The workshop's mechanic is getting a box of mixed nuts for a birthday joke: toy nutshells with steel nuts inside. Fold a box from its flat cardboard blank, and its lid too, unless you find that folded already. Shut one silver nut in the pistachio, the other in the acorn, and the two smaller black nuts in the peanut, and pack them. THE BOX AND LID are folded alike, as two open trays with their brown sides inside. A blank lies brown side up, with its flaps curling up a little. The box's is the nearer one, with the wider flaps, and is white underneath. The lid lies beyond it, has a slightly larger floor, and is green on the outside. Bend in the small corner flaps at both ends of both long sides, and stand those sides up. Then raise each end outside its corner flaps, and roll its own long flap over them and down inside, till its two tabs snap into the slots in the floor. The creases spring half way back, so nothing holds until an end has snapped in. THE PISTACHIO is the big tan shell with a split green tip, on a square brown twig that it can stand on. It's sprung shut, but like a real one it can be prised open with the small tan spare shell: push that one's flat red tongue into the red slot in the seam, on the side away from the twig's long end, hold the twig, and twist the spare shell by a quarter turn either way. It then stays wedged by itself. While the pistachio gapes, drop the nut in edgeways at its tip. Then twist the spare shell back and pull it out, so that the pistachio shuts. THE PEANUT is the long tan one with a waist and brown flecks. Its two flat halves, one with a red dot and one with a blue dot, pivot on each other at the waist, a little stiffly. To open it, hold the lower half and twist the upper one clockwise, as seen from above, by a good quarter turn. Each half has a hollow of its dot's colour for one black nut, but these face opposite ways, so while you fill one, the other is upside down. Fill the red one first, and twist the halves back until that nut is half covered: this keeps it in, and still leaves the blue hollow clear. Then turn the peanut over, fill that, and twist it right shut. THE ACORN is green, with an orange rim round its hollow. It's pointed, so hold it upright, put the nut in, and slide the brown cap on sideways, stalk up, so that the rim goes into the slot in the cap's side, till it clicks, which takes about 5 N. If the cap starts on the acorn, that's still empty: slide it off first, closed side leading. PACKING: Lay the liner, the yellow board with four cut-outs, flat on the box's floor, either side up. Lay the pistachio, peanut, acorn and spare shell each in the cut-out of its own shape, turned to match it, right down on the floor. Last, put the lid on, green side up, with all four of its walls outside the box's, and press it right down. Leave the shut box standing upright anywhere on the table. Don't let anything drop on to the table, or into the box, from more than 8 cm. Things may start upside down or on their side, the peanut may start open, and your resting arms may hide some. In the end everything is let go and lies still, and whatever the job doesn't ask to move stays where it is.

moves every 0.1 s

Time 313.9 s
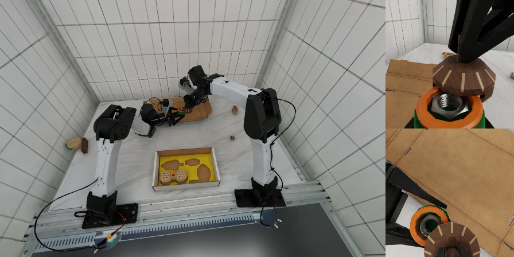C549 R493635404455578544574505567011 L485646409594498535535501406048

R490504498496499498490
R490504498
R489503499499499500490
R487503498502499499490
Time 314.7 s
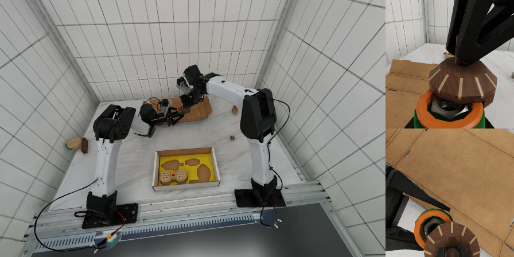C549 R490635404457578545575503566011 L484646409593498536536502407048

R484501500498497505490
R483500499498497505490 L502499499
R481500499499497507490 L502499499
R484500498499497506490 L502499499
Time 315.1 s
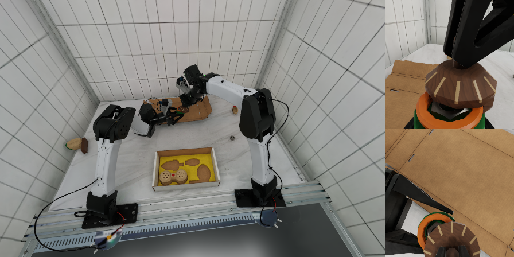C549 R489635405455578544575506566011 L483646410593498536537502407048

R485501498499497505490 L502500499
R486501498500497504490 L502500499
R486501498500497504490 L502500499
R486501498500497504490 L502500499
R486501498500497504490 L502500499
R486501498500497504490 L503500499
R486501498500497504490 L502500499
R487501498500497504490 L502500499
R487501498500497504490 L502500499
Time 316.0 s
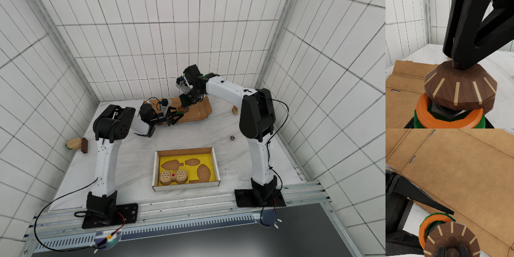C549 R488635405454577544575507565011 L483645410593498537537502407048

R488501498500497503490 L503500498
R489501498500497503490 L504500498
R489501498500497503490 L504500498
R489501498500497503490 L504500498
R489501498500497503490 L504500498
R489501498500497503490 L504500498
R489501498500497503490 L504500498
R490501498500497503490 L504500498
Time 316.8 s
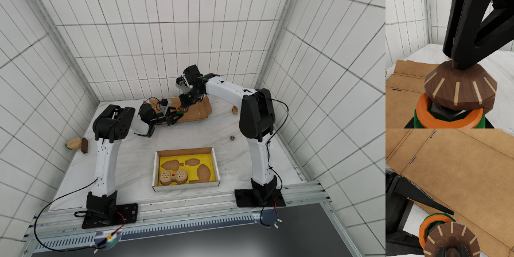C549 R488635405454577545575507565011 L483646410593498537537502407048

R491501498499497503490 L504500498
R491501497499498502490 L504500497
R491500497499498502490 L504500498
R491500497499497502490 L504499498
R491500497499498502490 L504499498
R491500497500498502490 L504499498
R491499497500498502490 L504498498
R491499497500498503490 L504498498
R491499497500498503490 L504498498
R491499497500498502490 L504499498
R491500498500497498490 L504498498
R491501499500496493490 L504498498
R490502500498496492490 L504498498
